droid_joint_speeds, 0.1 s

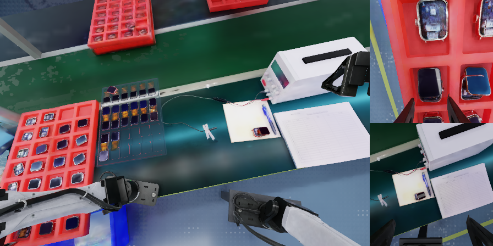R joints -13 77 100 -85 -5 -11, 272 -277 297, 47 -1 -88, -1 -100 1, 92. L joints 120 103 70 -49 4 17, -171 539 41, -3 15 -99, 97 24 1, 41. Camera 57 3 547, 37 12 -92, 15 -99 -7

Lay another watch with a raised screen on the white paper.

[0.00, 0.00, 0.00, 0.00, 0.00, 0.00, 0.00, -0.02, -0.04, -0.15, 0.16, -0.02, 0.00, 0.56]
